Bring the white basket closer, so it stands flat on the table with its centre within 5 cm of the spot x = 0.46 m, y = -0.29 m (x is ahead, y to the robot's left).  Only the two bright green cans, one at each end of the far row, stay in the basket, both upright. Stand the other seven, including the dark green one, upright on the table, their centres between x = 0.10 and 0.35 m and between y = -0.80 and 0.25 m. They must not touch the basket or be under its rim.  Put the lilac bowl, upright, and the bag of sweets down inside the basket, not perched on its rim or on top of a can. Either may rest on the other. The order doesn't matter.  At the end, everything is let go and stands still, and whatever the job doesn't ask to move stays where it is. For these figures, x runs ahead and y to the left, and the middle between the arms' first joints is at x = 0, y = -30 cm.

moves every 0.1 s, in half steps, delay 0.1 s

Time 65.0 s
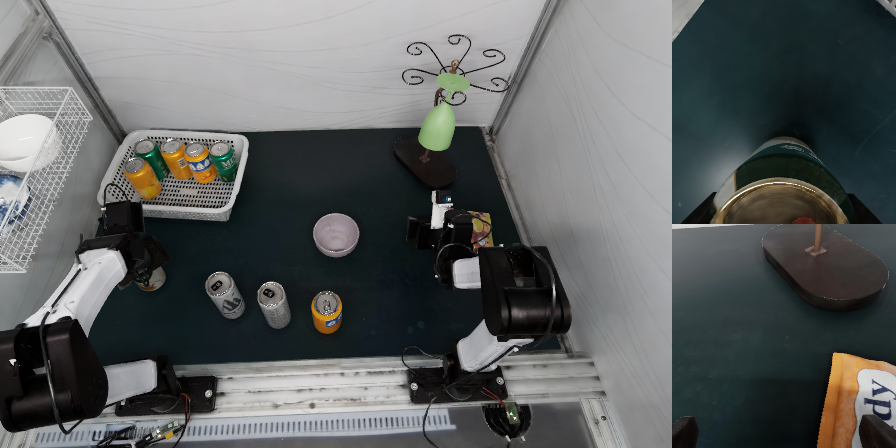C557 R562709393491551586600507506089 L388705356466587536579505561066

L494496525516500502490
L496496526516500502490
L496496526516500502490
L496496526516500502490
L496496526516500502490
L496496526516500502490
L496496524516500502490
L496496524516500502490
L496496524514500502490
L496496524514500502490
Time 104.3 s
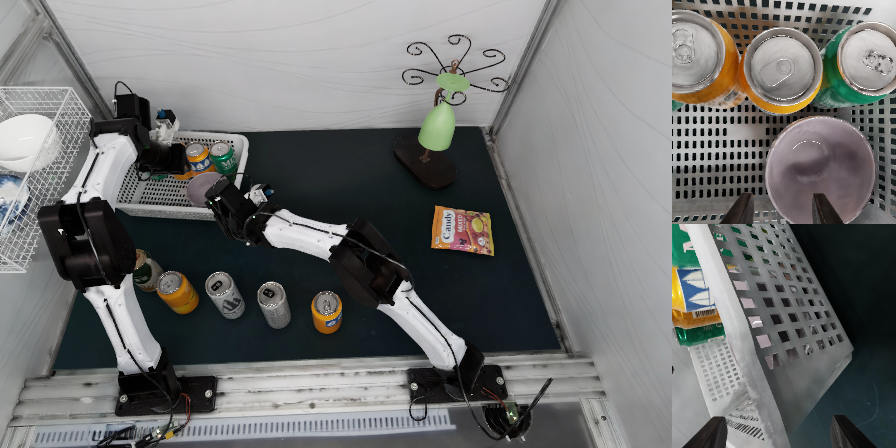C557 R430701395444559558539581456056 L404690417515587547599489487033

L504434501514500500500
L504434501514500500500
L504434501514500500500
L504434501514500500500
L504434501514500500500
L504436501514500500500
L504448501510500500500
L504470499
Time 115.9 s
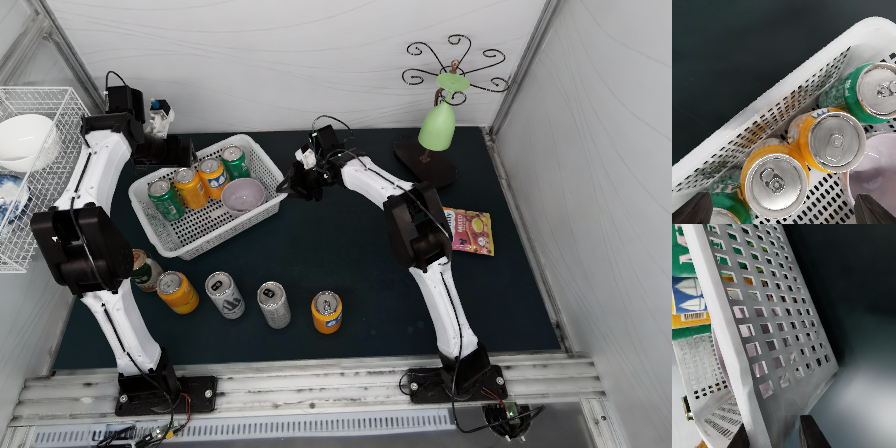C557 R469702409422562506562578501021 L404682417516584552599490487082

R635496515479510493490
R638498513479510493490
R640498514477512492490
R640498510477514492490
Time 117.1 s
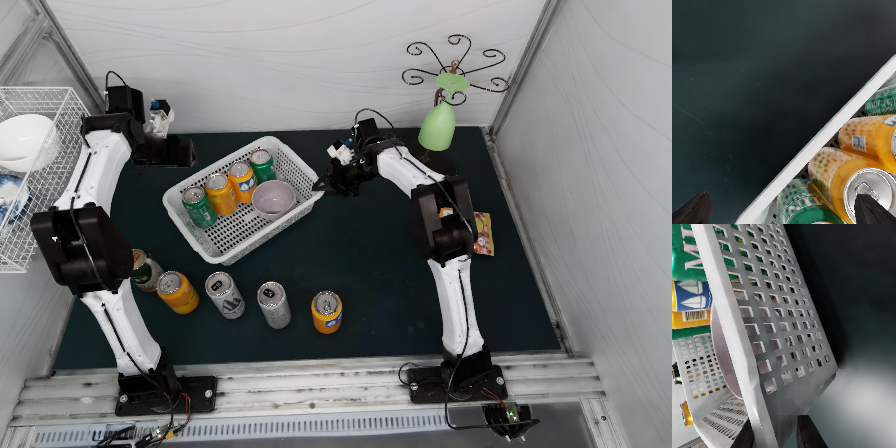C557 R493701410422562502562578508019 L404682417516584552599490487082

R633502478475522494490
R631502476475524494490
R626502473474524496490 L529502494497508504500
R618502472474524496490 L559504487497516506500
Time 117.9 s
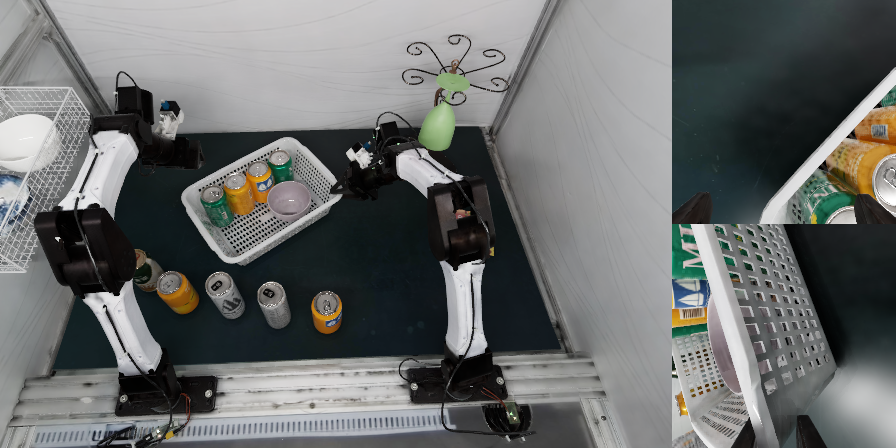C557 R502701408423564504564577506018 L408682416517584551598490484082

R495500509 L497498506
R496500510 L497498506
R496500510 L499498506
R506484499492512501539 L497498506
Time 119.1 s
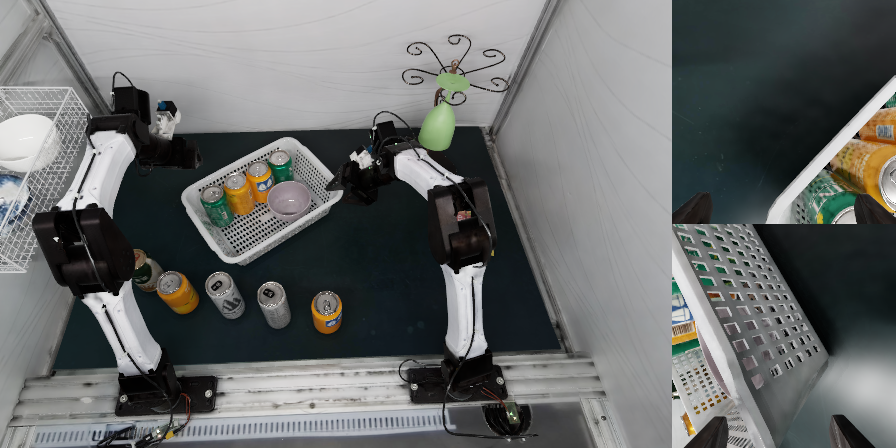C557 R503702407428569506569572490055 L408682416517584551598490484082

R482492487495502503500 L497500506
R482496487495502503500 L499500504
R486494488495502503500 L499498504
R490494486493502503500 L499500504
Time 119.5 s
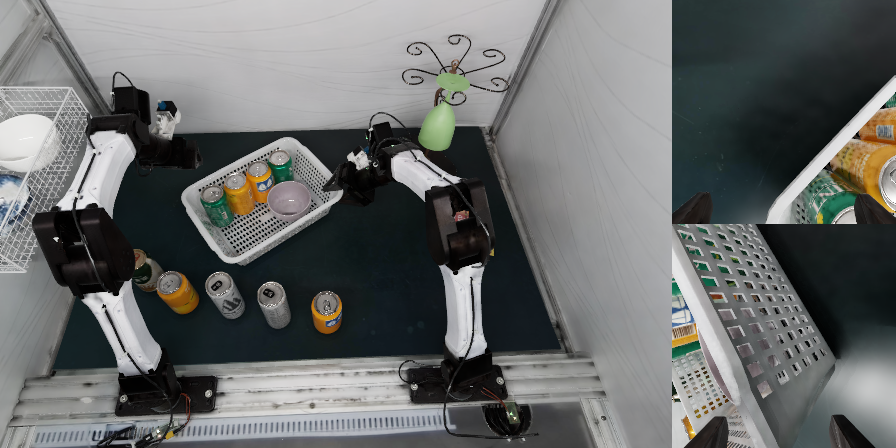C557 R501702407428569507568572490055 L408682416517584551598490484082

R494494487494502501500 L497500506
R496494487494502501500 L497498506
R494494485494502501500 L497498504
R494492485493502503500 L499498504
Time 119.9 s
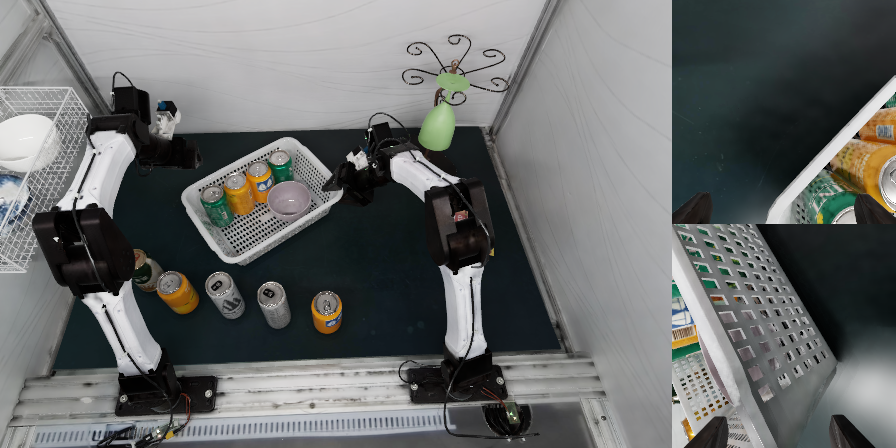C557 R501702407428569508568572490055 L408682416517584551598490484082

R494492485491502503500 L499500504
R494492485491500503500 L499498506
R494490485493500503500 L497498506
R494490485493500503500 L499498504
R494490485493500503500 L499498506
R494490485493500503500 L499500504
R494490485493500503500 L497498506
R494490485493500503500 L497498506
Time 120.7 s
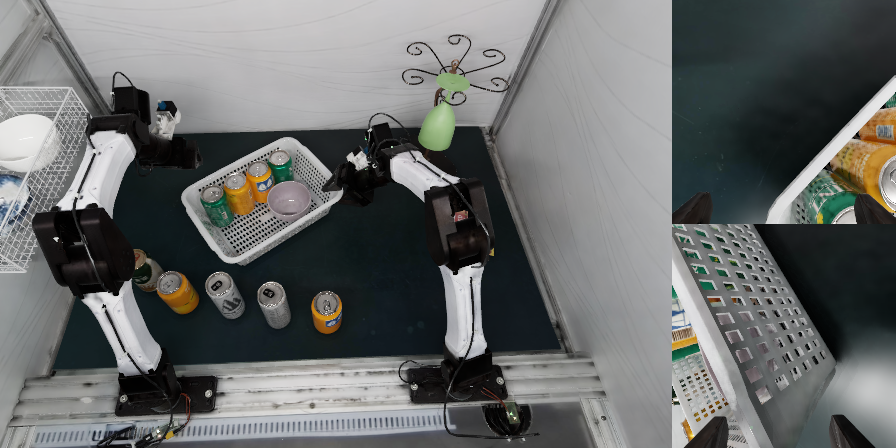C557 R501703407428569508568572490055 L408682416517584551598490484082

R494490485494500501500 L497500506
R496490487 L499498504
R498490490 L499498506
R499488494 L499500504
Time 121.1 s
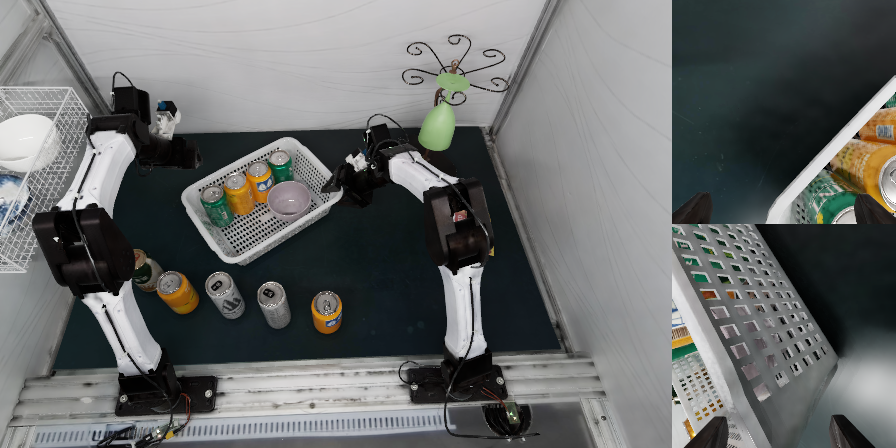C557 R500703406428569506568572487055 L408682416517584551598490484082

R501488494 L497500504
R501488496 L497500504
R501488496 L499498506
R501488496 L499498504
R501488496 L499498504
R501488496 L497500506
R501488496 L499498504
R501488496 L499498506
R501488496500500502460 L499498506
R500488498502500502460 L497498506
R500488498502500502463 L497500506
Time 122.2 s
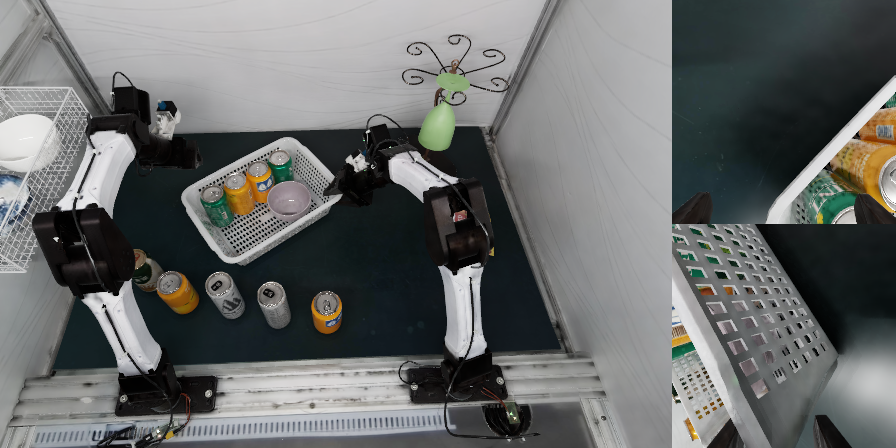C557 R501704406430571506570570485023 L408682416517584551598490484082

R492482499505496507478 L497498504
R492482499505494507478 L499498504
R492482499505494507478 L499500504
R492482499505494507490 L499500504
R492482499505494507490 L499500506
R492482499505494507490 L497500506
R492482499505494507490 L497498506
R505484497505494507490 L497500506
R515484496505494507490 L499500504
R525484494505494507490 L499500504
R532484489505492507490 L499498504
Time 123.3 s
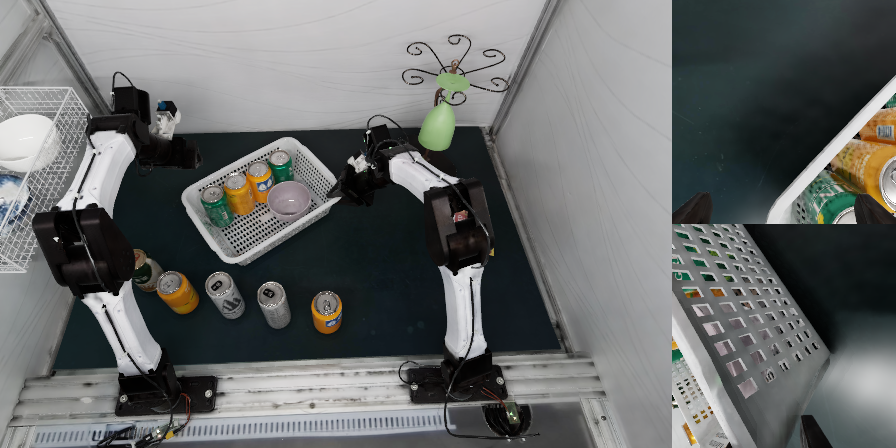C557 R501704405430571506570570485022 L408682416517584551598490484082

R544484489503492507490 L499500506
R552486488503492507490 L497500506
R558486491503492507490 L497498506
R564486492503494507490 L497498506
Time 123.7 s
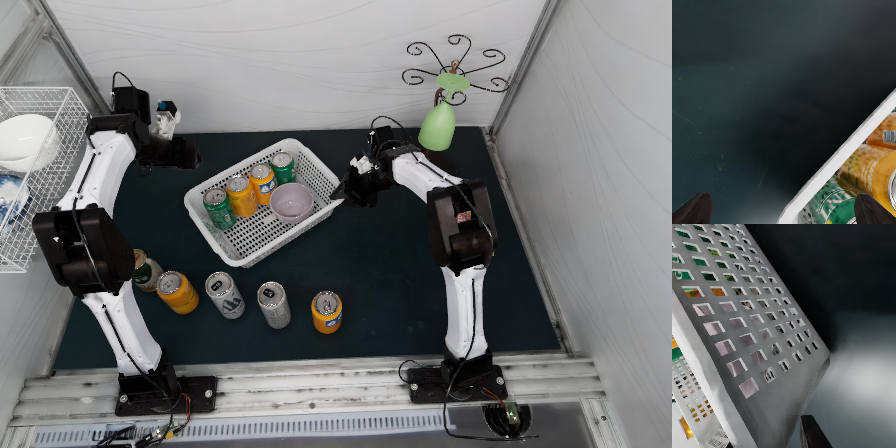C557 R504704404430571505570570486022 L408682416517584551598490484082

R566486494503494507490 L499498504
R568486494503496507490 L499500504
R570486495503498507490 L499500504
R572486495503500507490 L499500504
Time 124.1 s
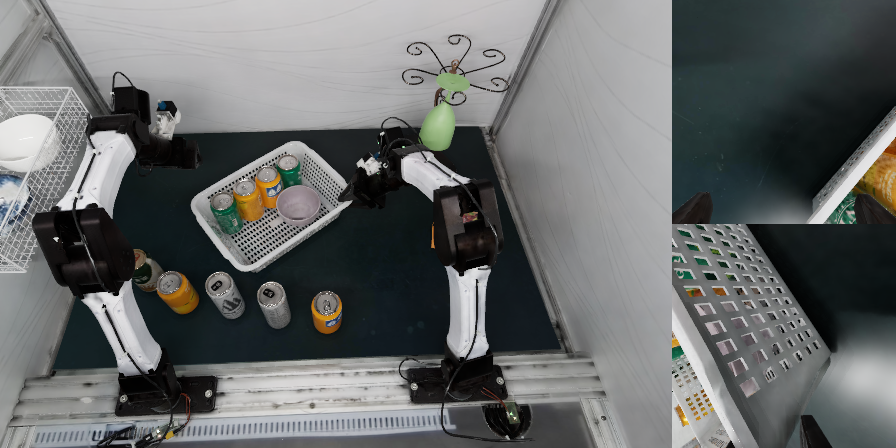C557 R509704402429570503570571488022 L408682416517584551598490484082

R571488497503500505490 L529500498500508502500
R567486498503502505490 L558502493497516506500
R561486499503502505490 L571504489497518508500
R559488499503504505490 L586506481495524509500
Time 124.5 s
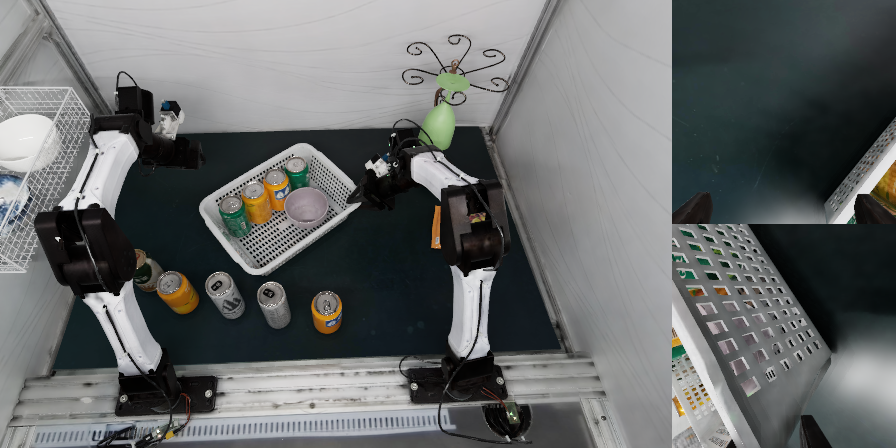C557 R515703401429570502569571489022 L413682416519584550597491479082

R559488499503504505490 L583508474495524509500
R561488499501504504490 L579510474492522511500
R555488500 L550510477493516509500
R555488500501504504490 L554510478493516509500
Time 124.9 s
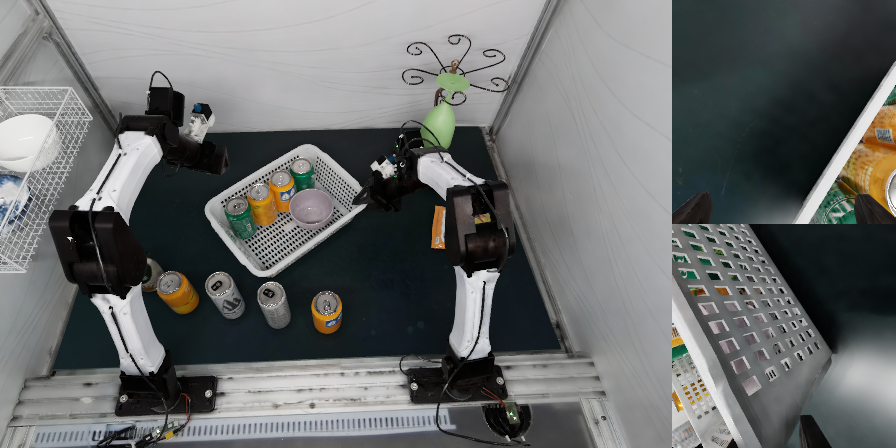C557 R518703400428570502569571490021 L428682414523586546594493466082

R557488499501506504490 L558510479492518511500
R559488497501506504490 L572510477492522511500
R555488498501506504490 L557508483495516509500
R555490498502506502490 L561506485495518509500
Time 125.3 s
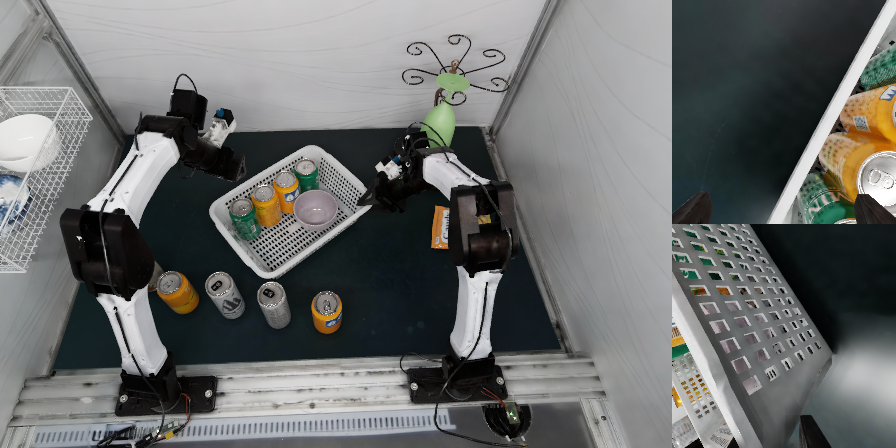C557 R521703399428569502569572490021 L439683410525587542590495456082

R555490498502508502490 L559510487494516511500
R557490497502508502490 L563512487494518511500
R557490499502508502490 L554522490492516511500
R534490503501506504490 L546532491488514510500
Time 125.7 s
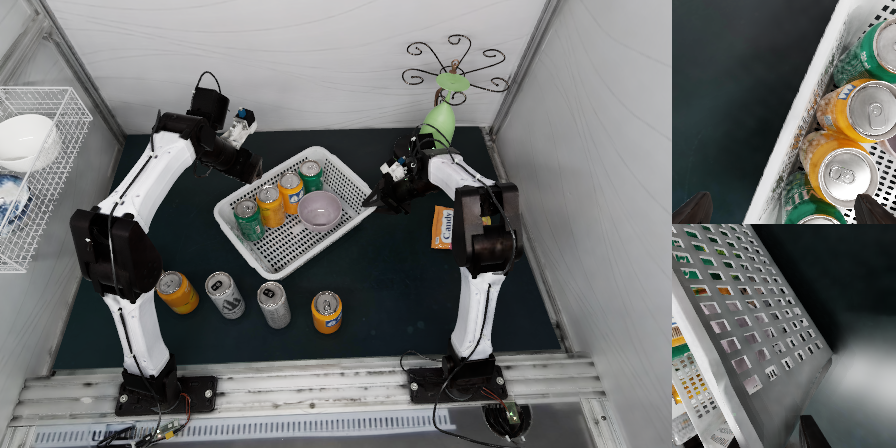C557 R524703398428569503569572490021 L449680408527587541585498448082

R515488508501506506490 L531536495488510510500
R502488510503506509490 L525534496488508510500
R496488512502506510490 L521530495491506509500
R492488513502506510490 L521528497491506509500
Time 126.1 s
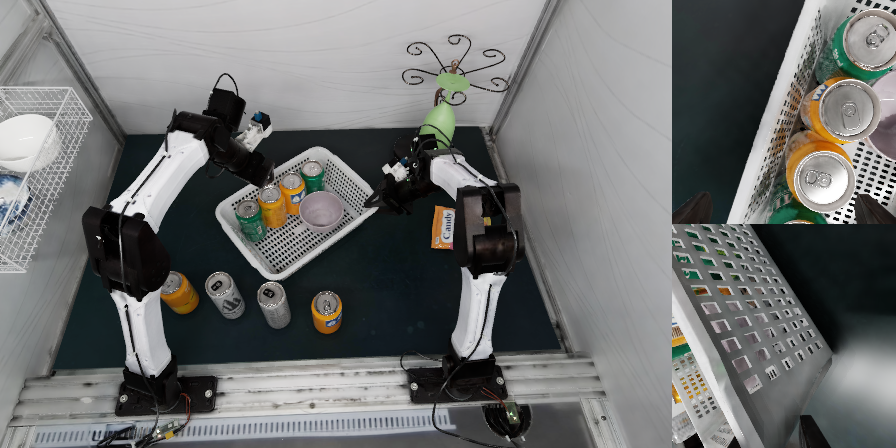C557 R524703398428569503569572489021 L454681407527589538583499444082

R486488514502506510490 L516528499491506509500
R481488515502506512490 L514528500493506507500
R479488517502506512490 L514530498493504507500
R473488518502506514490 L515530496491504507500
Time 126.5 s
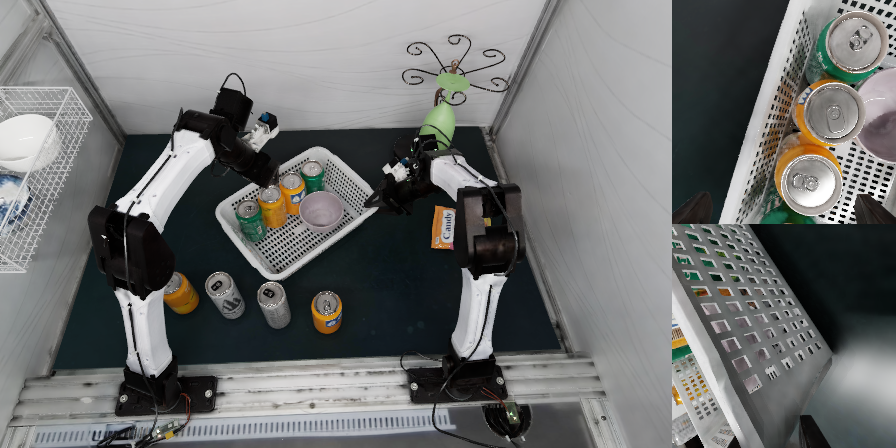C557 R524703398428569504568572488021 L457681407527589537581500442082

R473488518504504513490 L512532498491504507500
R473488518504504513490 L508530501491502507500
R473486518504504513490 L504530503493502507500
R473488518504504513490 L502528502493500507500
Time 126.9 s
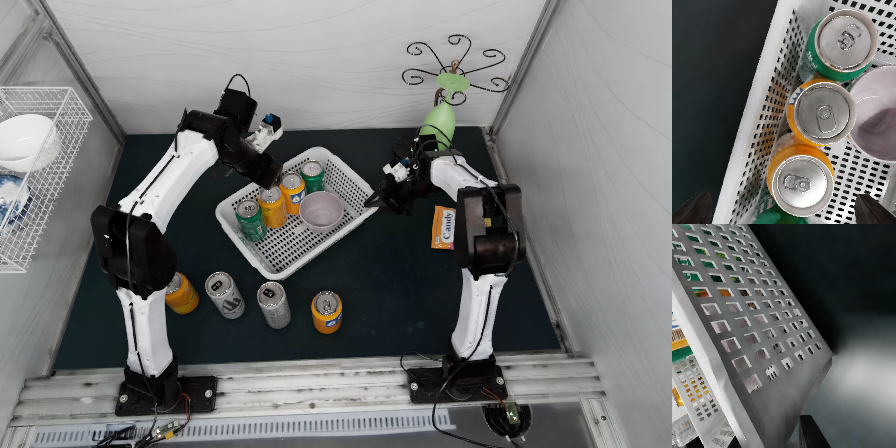C557 R524703398428569504568572488021 L458681406527589536580500441082

R473488518504504513490 L502528502493500507500
R473488518504502513490 L502528502493500507500
R473488518504502513490 L502528502493502505500
R473486518504502513490 L502528502493500505500
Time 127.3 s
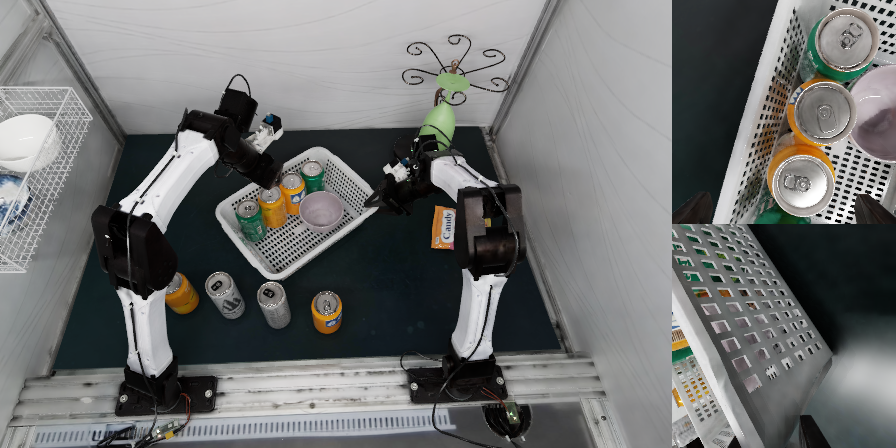C557 R524703398428569504568572488021 L458681406527590536580500440082

R473488518504502513490 L502528502493500505500
R473488518504502513490 L502528502493500505500
R473488518504502513490 L502528502493500505500
R473488518504502513490 L502528502493500505500
R473488518504502513490 L502524502493500505500
R473488518504502513490 L502516502495500503500
R475488518504502513490 L500504500
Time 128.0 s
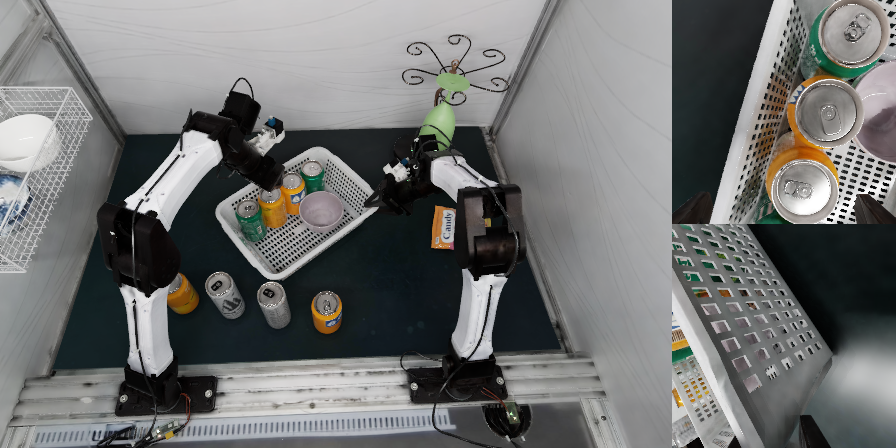C557 R524703398428569504568572488021 L458684406525591533580500440082

R475488518504502513490
R475488518504502513490 L500496500
R475488518504502513490 L500496500
R475488518504502513490 L500496500
R475488518504502513490 L500496500
R475488518504502513490 L500496500
R475488518504502513490 L500496500
R475488518504502513490
R475488518504502513490
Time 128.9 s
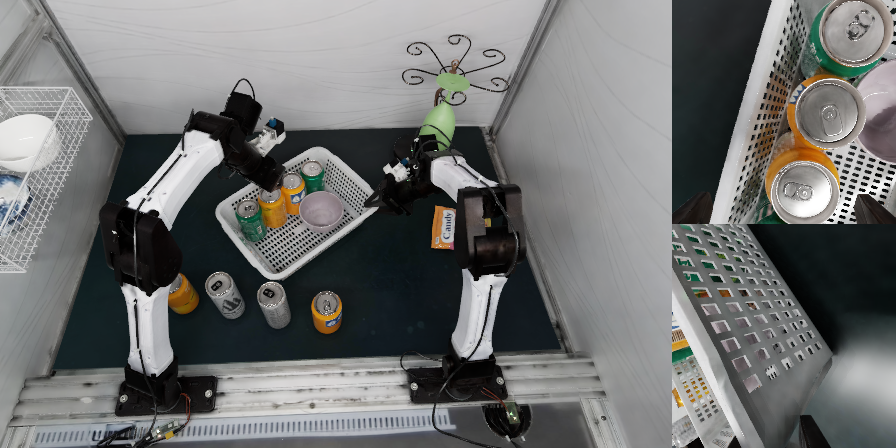C557 R524703398428569504568572488021 L458685406525591533580500440082

R475488518504502513490
R475488518504502513490 L500508488493490503500
R475488518504502513490 L502518476489480506500
R475488518504502513490 L503532470485472508500
R475488518504502513490 L501544468482468509500
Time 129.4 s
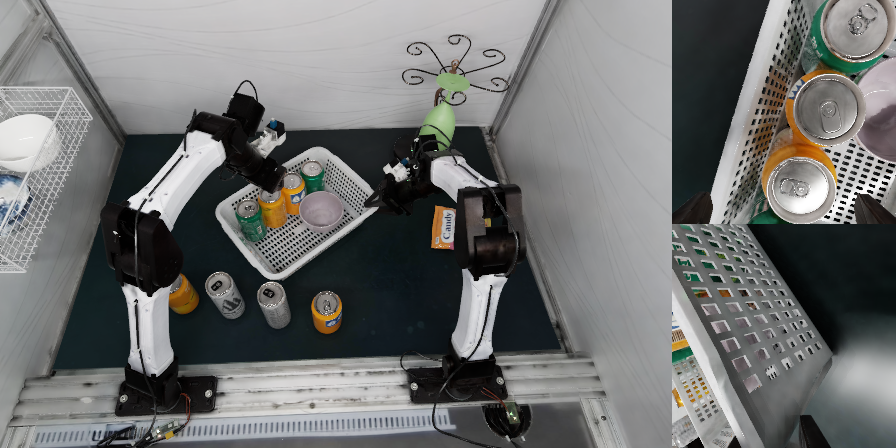C557 R524703398428569504568572488021 L460685404522592532583500444082

R475488518504502513490 L496562473485474508500
R475488518504502513490 L489572478487482506500
R475488518504502513490 L490568486491488505500
R475488518504502513490 L494540499500492502500
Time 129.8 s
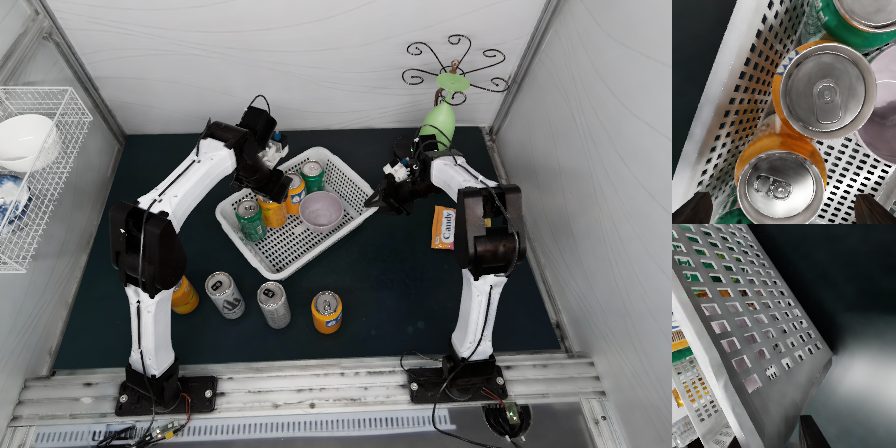C557 R524703398428569504568572488021 L459695399515596525588499452082

R475488518504502513490 L501526508504494499500
R475488518504502513490 L501524508504496499500
R475488518504502513490 L501526504
R475488518504502513490 L499526504
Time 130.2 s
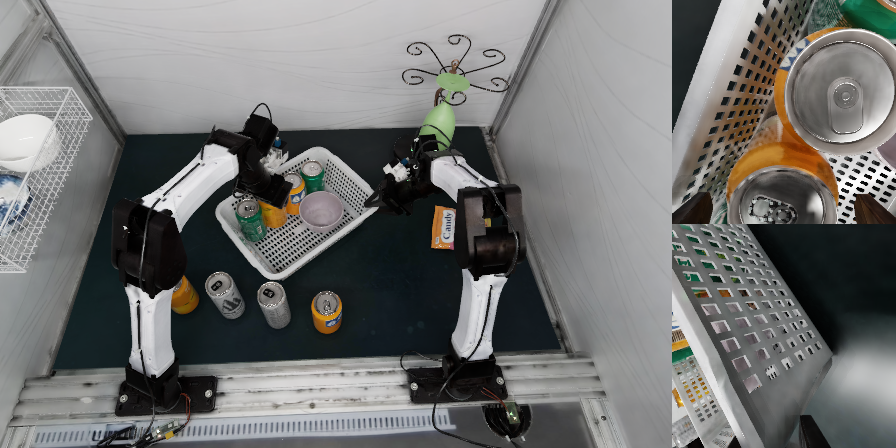C557 R524703398428569504568572488021 L460697400515595527588499453082

R475488518504502513490 L499526504
R475488518504502513490 L500528502
R475488518504502513490 L500530500
R475488518504502513490 L498528500
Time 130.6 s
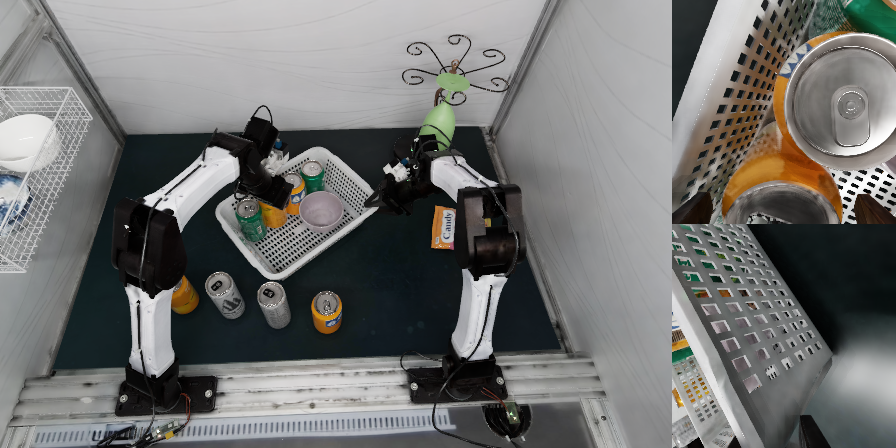C557 R524703398428569504568572488021 L460699401516595528588500453082

R475488518504502513490 L498524498
R475488518504502513490 L496522497
R475488518504502513490 L497522495
R473488518504502513490 L497522495
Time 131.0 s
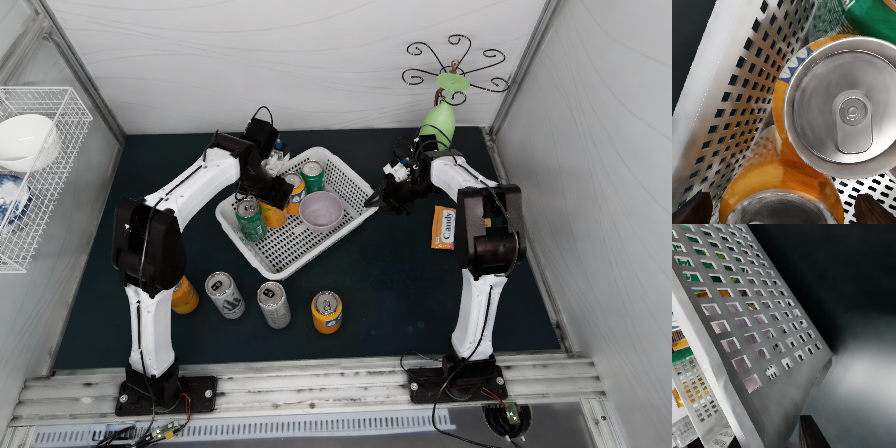C557 R524703398428569504568572488021 L460700402516594529588500453082

R475488518504502513490 L497520495
R475488518504502513490 L497520495
R475488518504502513490 L495520495
R475488518504502513490 L495520495
R473488518504502513490 L497520495
R473488518504502513490 L495522495
R475488518504502513490 L495520495
R475488518504502513490 L495520495
R475488518504502513490 L497520495
R475488518504502513490 L497520495
R475488518504502513490 L497520495
R475488518504502513490 L495520495
R475488518504502513490 L497520495
R475488518504502513490 L497520495
R475488518504502513490 L497518495
R475488518504502513490 L497518495
R475488518504502513490 L497518495
R475488518504502513490 L497516495
R475488518504502513490 L497516495
R475488518504502513490 L497516495
R475488518504502513490 L497516495
R475488518504502513490 L497516495
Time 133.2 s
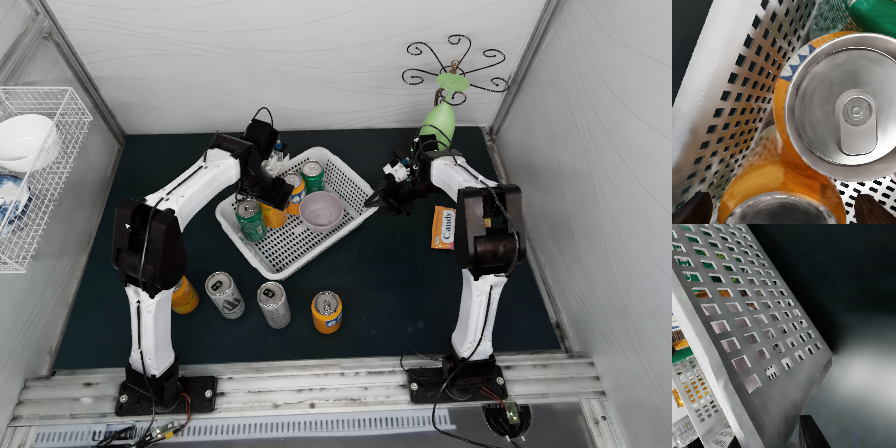C557 R524703398428569504568572487021 L460701401515595529588500453082

R475488518504502513490 L496514497
R475488518504502513490 L498508500
R475488518504502513490 L500504502
R475488518504502513490
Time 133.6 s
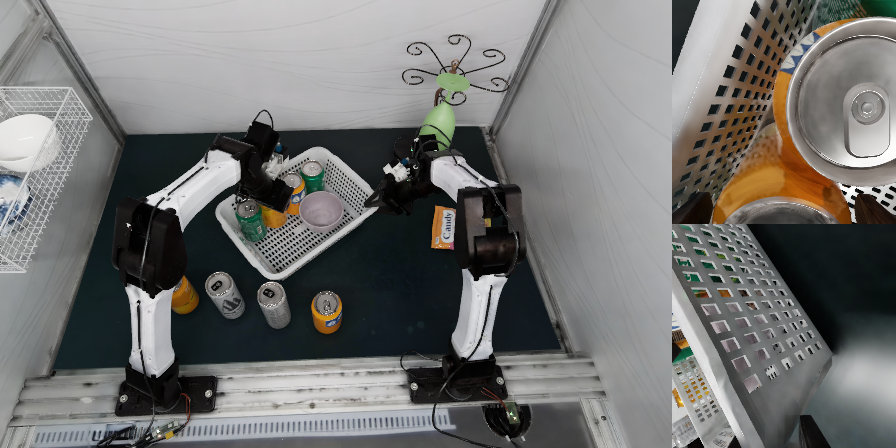C557 R524703398428569504568572487021 L460702401515595528589500454082

R475488518504502513490
R475488518504502513490 L500502500500500500467
R475488518504502513490 L500502500500500500467
R475488518504502513490 L500502500500500500482
R475488518504502513490 L498502500498500500485
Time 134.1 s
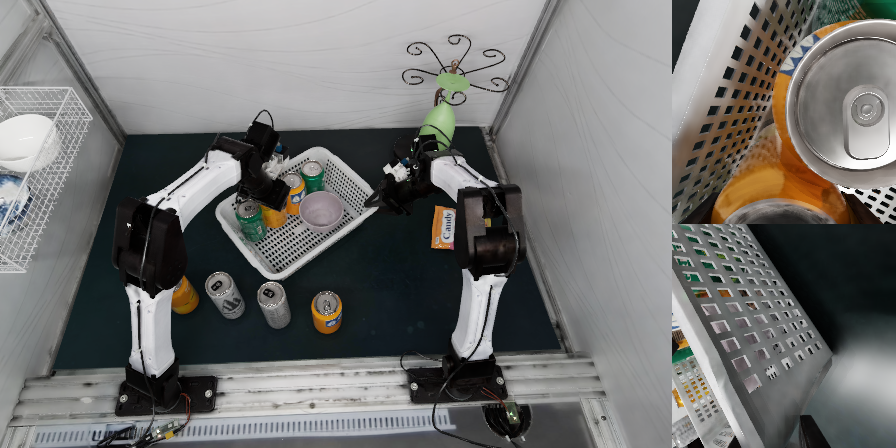C557 R524703398428569504568572487021 L460702401515595528589500454066

R475488518504502513490 L498502500498500500485
R475488518504502513490 L498502500498500500485
R475488518504502513490
R475488518504502513490
R475488518504502513490 L500460500
R473488518504502513490 L500418500
R475488518504502513490 L500372498505490497490
R475488516504502513490 L496330497513480494490
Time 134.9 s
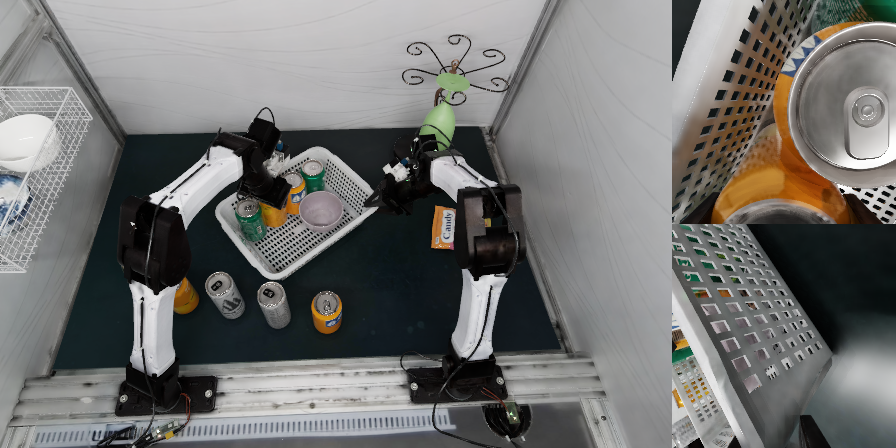C557 R524703398428569505568572487021 L460700402514596525589499454066

R475488516504502513490 L497358495515482494490
R477488517504502513490 L497354493519474493490
R477488517504502513490 L497352491520468491490
R477488517504500513490 L473340478522460489490
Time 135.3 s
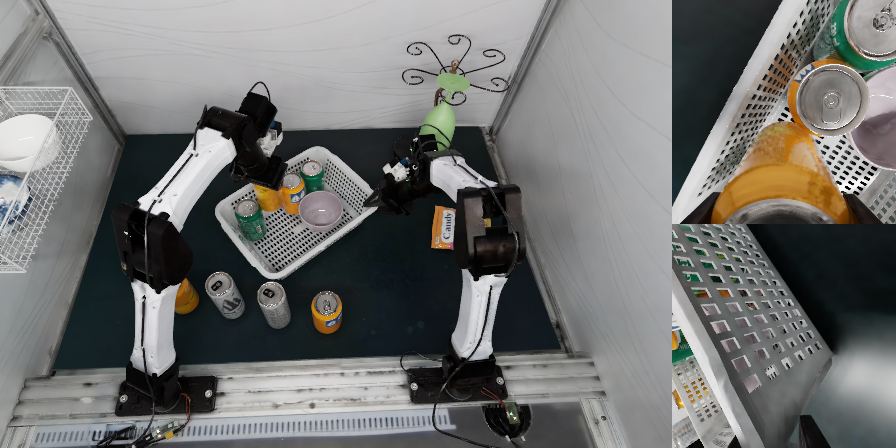C557 R524703398428569505568572487021 L459679401511595530594500465066

R477488517504500513490 L444344467524452490490
R477488517504500513490 L417392449517454495490
R477488517504500513490 L404410439515460496490
R477488517504502513490 L397414444519464495490
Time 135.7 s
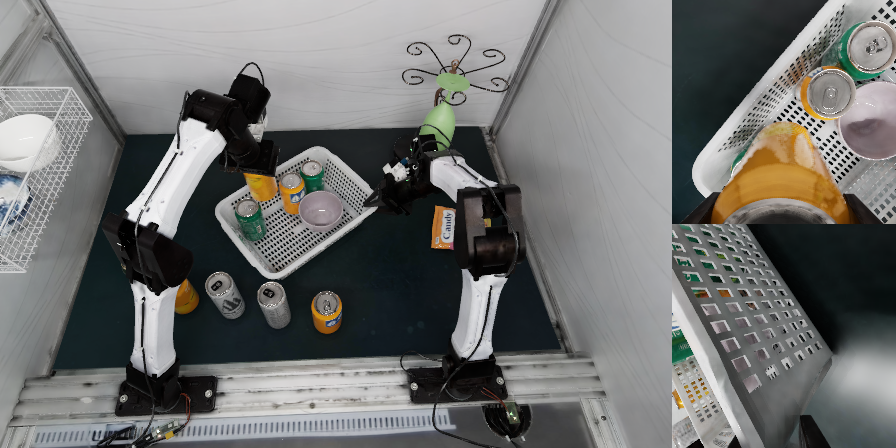C557 R524703398428569505568572487021 L453669395506594533599499483066

R477488517504500513490 L422416468523472495490
R477488517504500513490 L429426475527474496490
R477488517504500513490 L431440473525476496490
R477488517504500513490 L419448461521476497490
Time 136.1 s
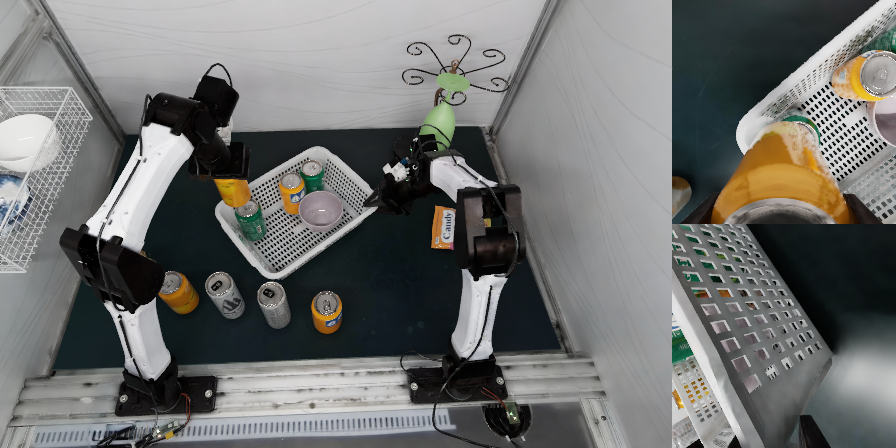C557 R524703398428569505568572487021 L442665389501594535600500496066

R477488517504500513490 L433440473525480496490
R477488517504500513490 L431436477529478496490
R477488517504500513490 L431440475529478496490
R477488517504500513490 L422448468525476498490
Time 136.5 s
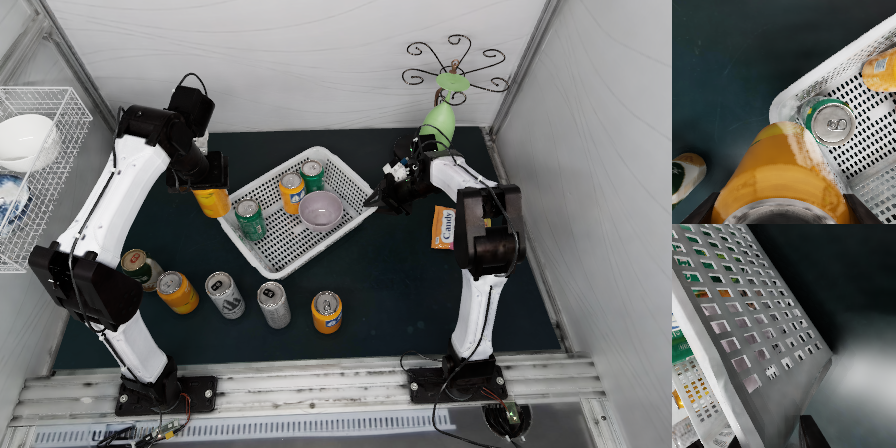C557 R524703398428569505568572487021 L431665383498594535600500506066

R477488517504500513490 L433448475525480498490
R477488517504500513490 L435462476524476500490
R477488517504500513490 L437476474524474500490
R477488517504500513490 L430490469522470499490
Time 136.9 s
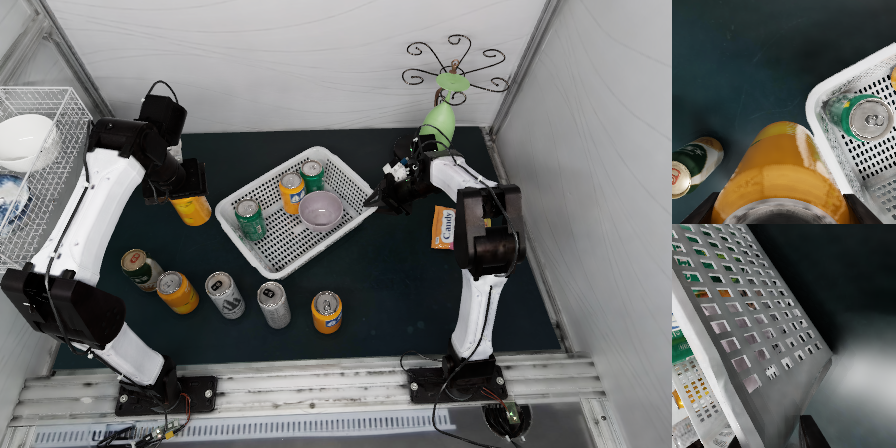C557 R524703398428569505568572487021 L421665376494593535599500517066

R477488517504500513490 L442480483524476500490
R477488517504500513490 L456492495522474501490
R477488517504500513490 L471510506520474501490
R477488517504500513490 L471534504516470502490
